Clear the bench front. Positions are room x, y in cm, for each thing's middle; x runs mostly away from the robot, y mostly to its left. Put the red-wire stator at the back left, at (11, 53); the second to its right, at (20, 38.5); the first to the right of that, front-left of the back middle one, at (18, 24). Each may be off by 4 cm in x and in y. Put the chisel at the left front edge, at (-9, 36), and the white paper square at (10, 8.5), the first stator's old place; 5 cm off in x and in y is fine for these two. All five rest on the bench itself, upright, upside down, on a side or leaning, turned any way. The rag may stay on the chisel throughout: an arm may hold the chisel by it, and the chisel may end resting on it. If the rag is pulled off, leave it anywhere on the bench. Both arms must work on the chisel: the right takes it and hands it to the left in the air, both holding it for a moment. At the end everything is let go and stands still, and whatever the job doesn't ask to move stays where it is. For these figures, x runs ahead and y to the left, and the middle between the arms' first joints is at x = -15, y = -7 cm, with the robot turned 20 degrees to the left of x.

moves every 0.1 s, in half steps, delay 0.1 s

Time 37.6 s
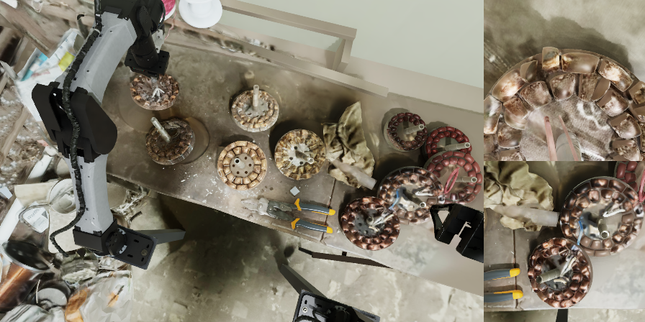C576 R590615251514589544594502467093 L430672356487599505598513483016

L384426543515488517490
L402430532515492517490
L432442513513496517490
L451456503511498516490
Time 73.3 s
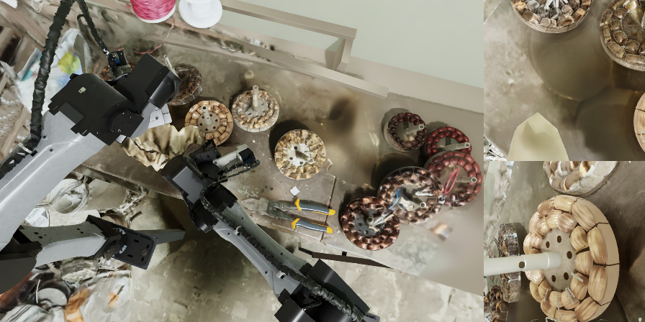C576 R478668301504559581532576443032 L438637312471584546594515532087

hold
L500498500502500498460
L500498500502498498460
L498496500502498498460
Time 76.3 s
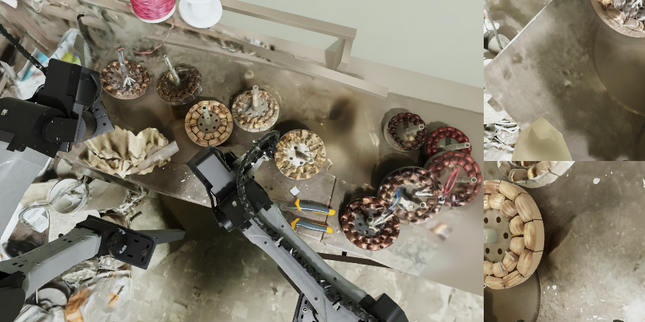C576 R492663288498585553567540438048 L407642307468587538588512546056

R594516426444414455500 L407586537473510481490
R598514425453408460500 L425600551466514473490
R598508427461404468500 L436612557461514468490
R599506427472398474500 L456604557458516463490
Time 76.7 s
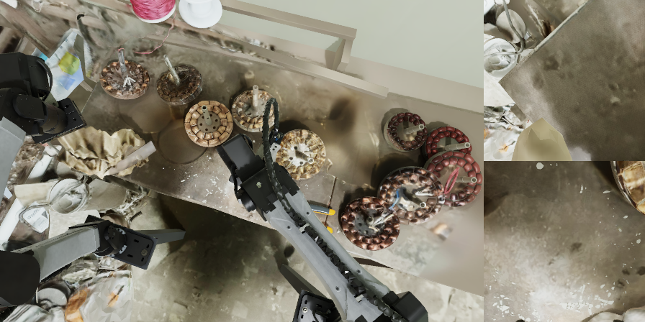C576 R506665281501595530592511462048 L388655311473594522586513549056

R595510431479394482500 L471596554459514461490
R590514436484392487500 L486592540459512461490
R586514445487390491500 L496594520453510458490
R579528458491396494500 L505588495451508460490
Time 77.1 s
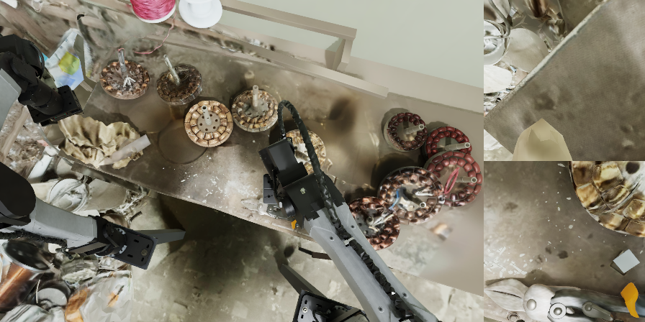C576 R522666272498598520600501506048 L380670323488599506589508545056

R573542469493402495500 L507586485452506464490
R556560484494422497500 L510580478455504469490
R539568497496440499500 L513578474457502469490
R521560506498460502500 L512568472460502474490
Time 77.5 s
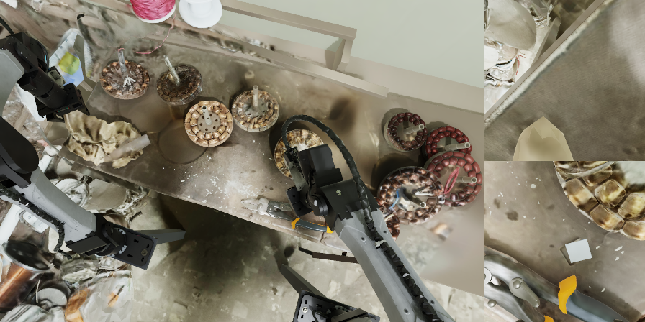C576 R535672268494599515590499544048 L378680326501599489591503542056

R511556508497474504500 L512560468464502477490
R504544501495484503500 L515542466471502480490
R499530494495490503500 L515532464478502486490
R498520489493494503500 L513526464480502486490
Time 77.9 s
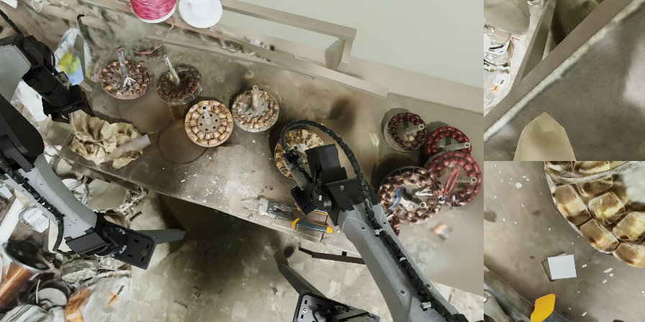C576 R538678271492598516584498554048 L378685327507598480591502542056

R499520485491496502500 L513524464482502488490
R499520484491496502500 L513524464482502488490
R499520482489496502500 L513524464482502488490
R501518484492498500500 L513524466482502488490
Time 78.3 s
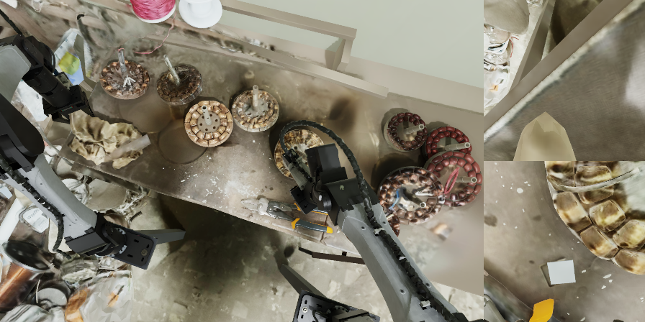C576 R537678271491598516583498556048 L378686327508597479591501541056

R502514488494500501500 L512518470485502491490
R502506490 L510510478489502494490
R501502496 L507502487494500497490
L503498494
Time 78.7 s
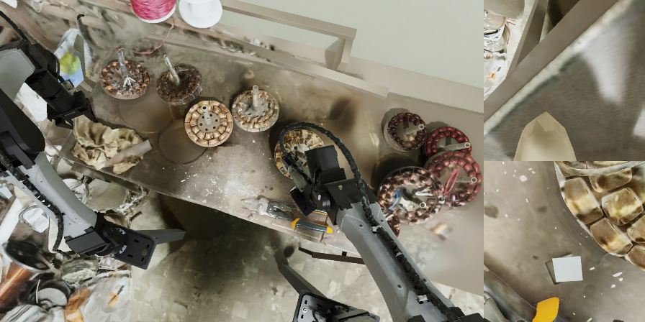C576 R537680270491599513583500556048 L379689323512596473591500541056

L503496494
L503496496
L503496496
L503496496
L503496496
L502496498
L500496498
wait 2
R497518507500500500493 L500498500500500500528
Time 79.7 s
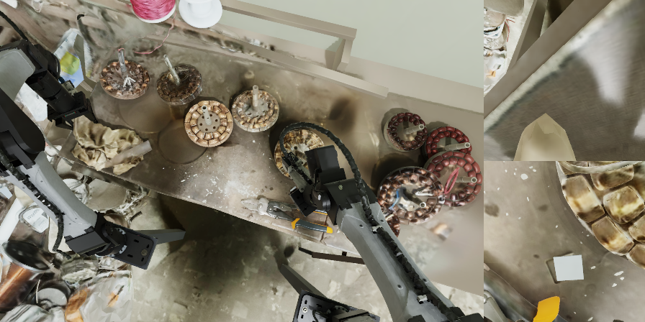C576 R537680270491599513583500556048 L380689323512595472591500541056

R491536513500502500493 L500498500500500500528
R488550518 L497482506502500500524
R486554522 L488468522505500505500
R488536522506502501500 L481436535511500508500
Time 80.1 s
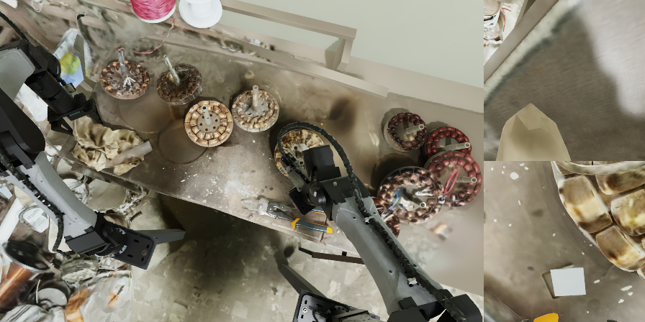C576 R537686270491599510583502556042 L381687321515594469591499541082

R490520520508502502500 L478412541515500509500
R491508517508502502500 L480400531522500512500
R493506513506502501500 L482392521532500516500
R494510509 L485394513537500519500
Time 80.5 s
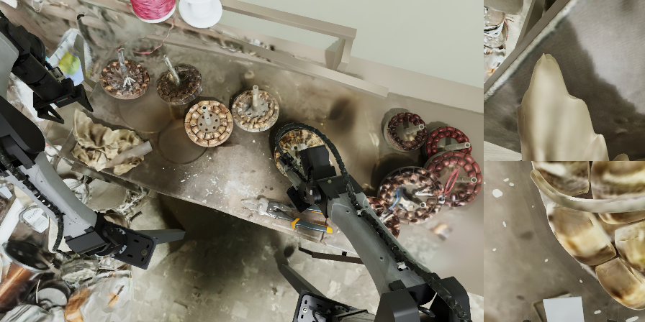C576 R537690272491599511583501555042 L379675326513596474591498541082

R495512505 L482390519544500523500
R495514503 L484416519539500520500
R495516503 L482446521531500518500
R495516503 L481476523522500514500
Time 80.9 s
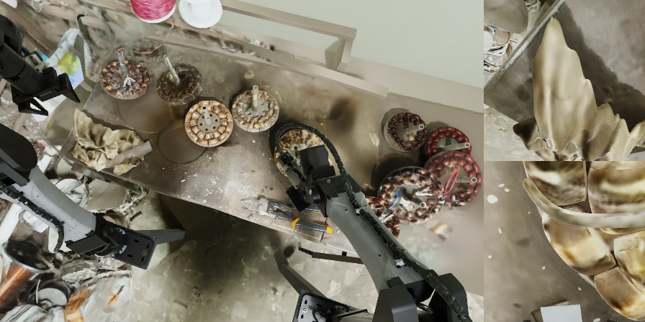C576 R537691272491599512584501555042 L379660325508599488591498541082

R495516503 L481488525518500514500
R495514503 L481490527518500514500
R495514503 L481490527518500514500
R495514503 L481488527518500512500
R495516503 L480488529518500512500
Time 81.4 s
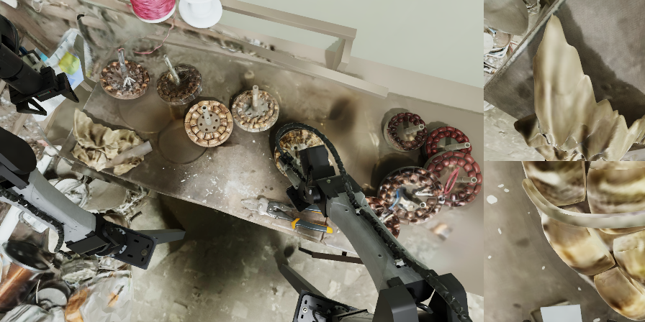C576 R537691272491599512584501555042 L379659325508599489591497541082

R495516503 L483488527518500512500
R495514503 L484490521514500511500
R495516503 L487494516511500508500
R495514503 L492498511505500505500
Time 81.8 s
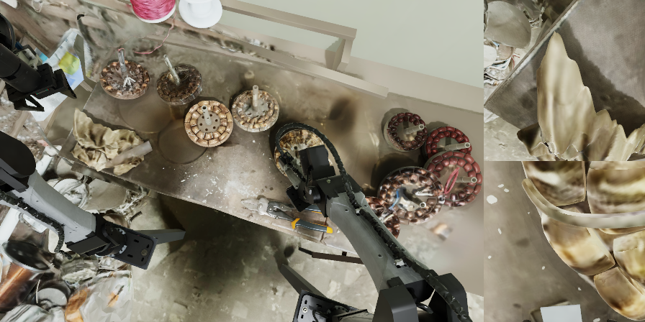C576 R537691272491599512584501555042 L378657327504600496591498541082

R495514503 L495502505
R495516503 L498504500
R495514503
R495516503 L502504498
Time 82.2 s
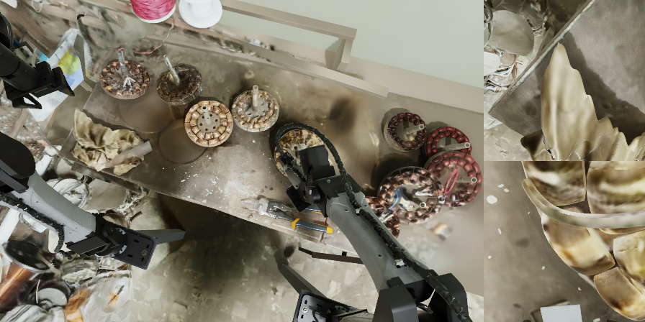C576 R537691272491599512584501555042 L377657328502600498591499541082

R495516503
R495516503
R495516503502500500460
R495516503504500501460
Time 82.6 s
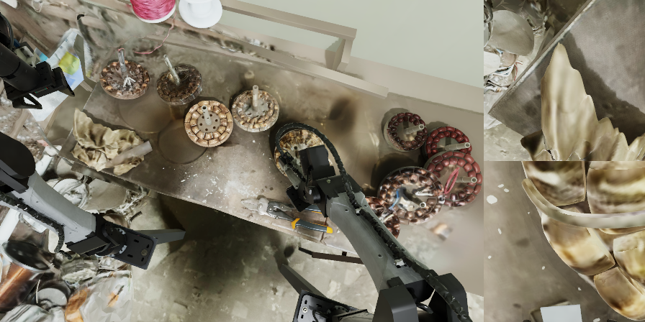C576 R537691273491599512584501555031 L377657328502600498591499541082

R494514499500500500481
R496514499500500500482
R496514499500500500482
R496514499500500500482
R496514499
R496514499
R494496497
R495476495
R470454476
R443432456
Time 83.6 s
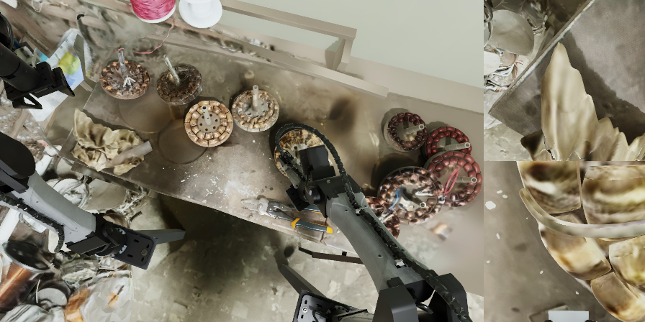C576 R536691272491599512584501554019 L377657328502600498591499541083

R401428454
R379436464506504499490
R379454515506508499490
R386464564504512499490
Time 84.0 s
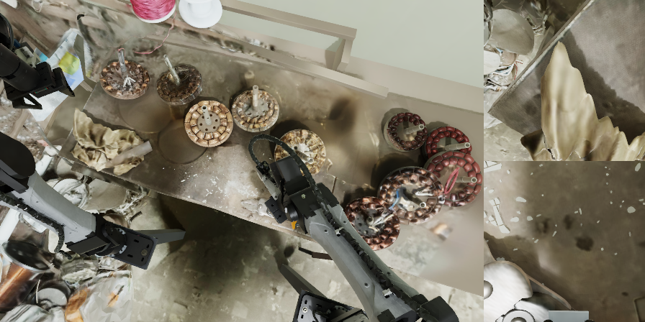C576 R519684264489599510580503560019 L377657328502600498591499541083

R399472603505514497490
R407478611503514496490
R427496584503510494490
R440512560501506494490
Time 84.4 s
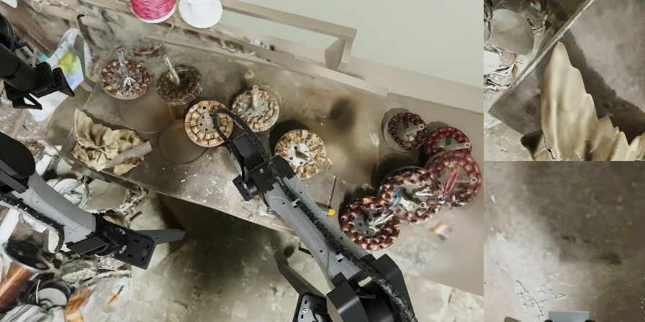C576 R501682280488599512583503556019 L377657328502600498591499541083

R472530527499504494490
R491536513499504494490
R503526507503504496490
R500518510506502499490
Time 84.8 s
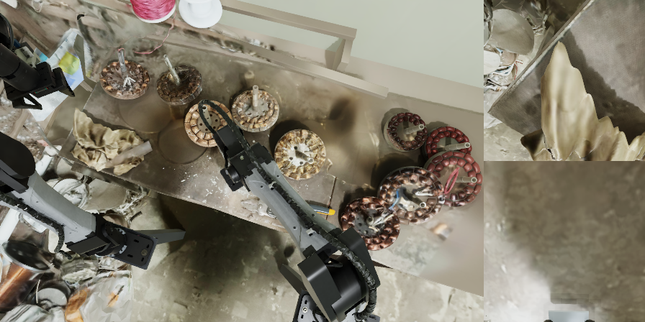C576 R495688284490599510583503556019 L377657328502600498591499541083

R500512510506502499490
R500504512506502499490
R500498512507502497490
R500498510507502497490
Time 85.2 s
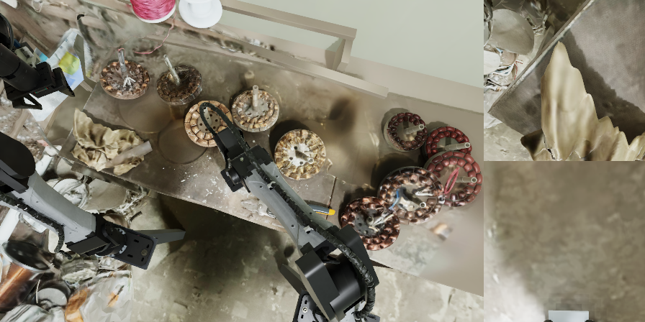C576 R495690284490599510583503555019 L377657328502600498591499541083

R502498509505502497490
R500498508
R499498504
R499498504
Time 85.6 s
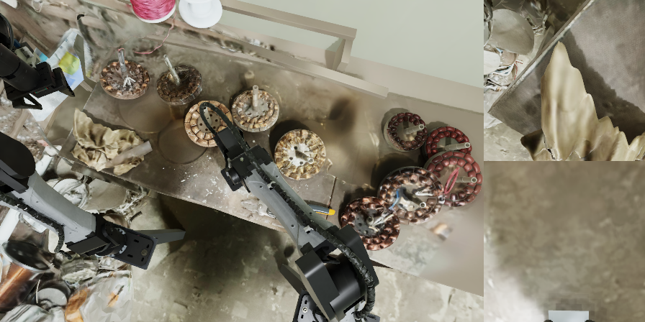C576 R495690285491599512584501555019 L377657328502600497591499541083

R497496504
R497496504
R497496504
R498496502
R497494504
R498496502
R498496502
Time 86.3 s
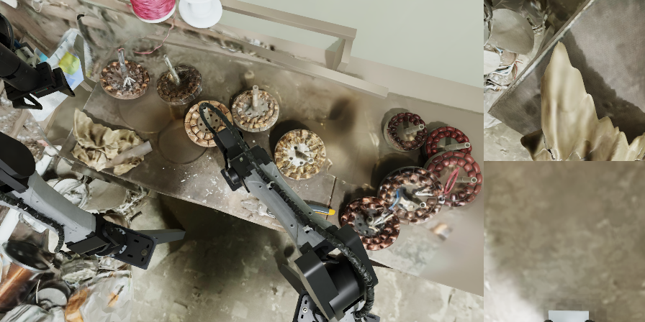C576 R495690286492599513584500555019 L377657328502600497591499541083

hold
R500500498500500500532
R500500498500500500532
R500500498500500500526
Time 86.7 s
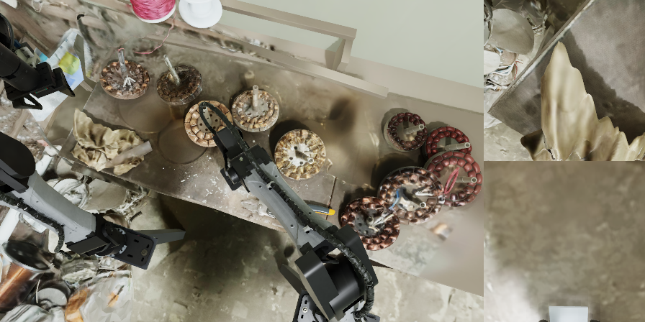C576 R495690286492599513584500555036 L377657328502600497591499541083

hold
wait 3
R500482498
R500464498
R506426491
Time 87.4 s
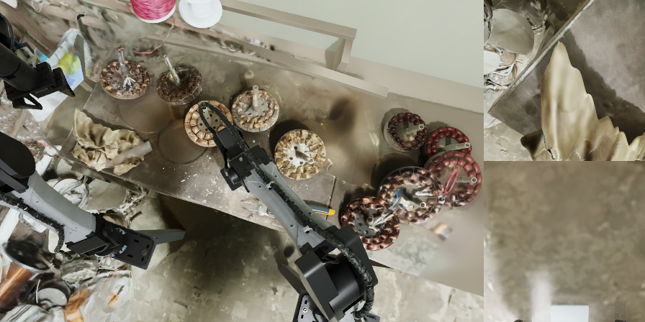C576 R495690286492599512584500555050 L377657328502600497591499541083

R510390488
R516372481
R519366477
R519390477
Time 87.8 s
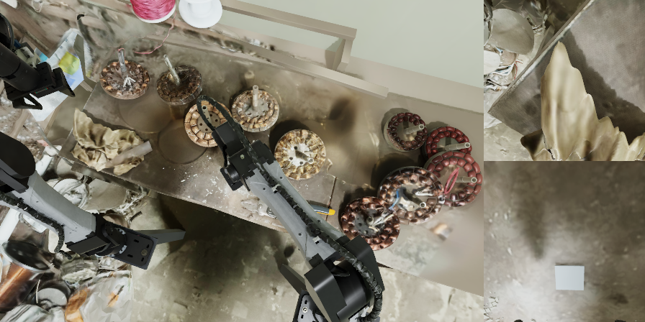C576 R496679284492599512584500555050 L377657328502600497591499541083

R519420477
R516452483
R510468488
R507470495
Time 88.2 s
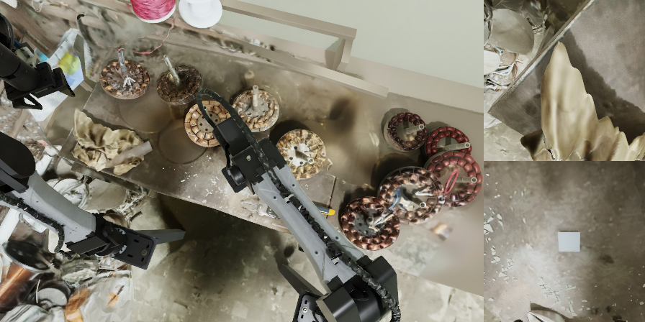C576 R498670282492599511584500555050 L377657328502600497591499541083

R504470501
R502470502506500503500
R501470504505500505500
R502472502505500505500
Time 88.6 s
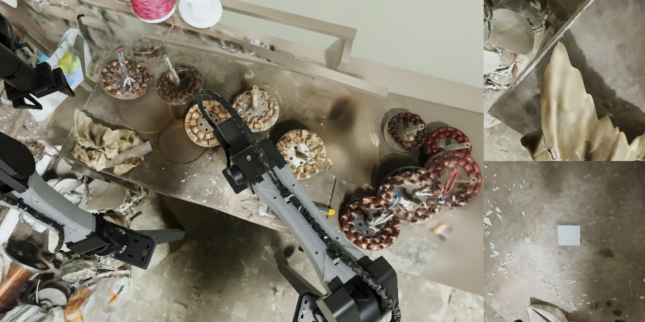C576 R498670281493599511584500555050 L377657328502600497591499541083

R500476502
R498486500
hold
R500506500
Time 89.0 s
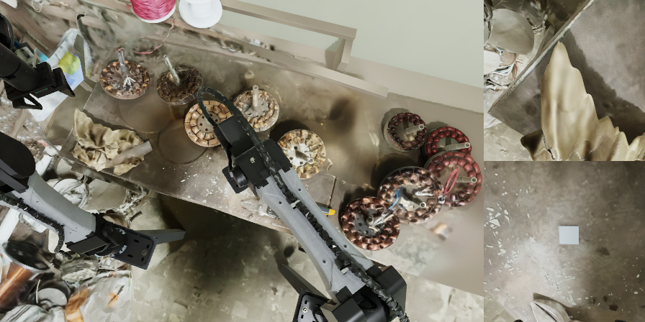C576 R498665281491599514584500555050 L377657328502600497591499541083

R500506498
R500506500
R500506500
R500506500
R500506498
R500506498
R500506498
R500506498
R500506500
R500506498
R500506500
R500506498
R500506498
R500506498
R500506500
R500504500
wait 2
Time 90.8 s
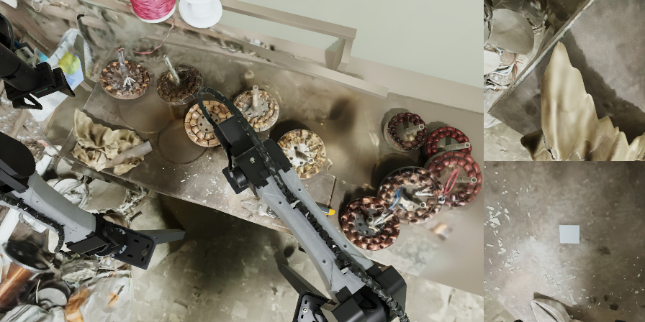C576 R498666281491599513584500555050 L377657328502600497591499541083

done
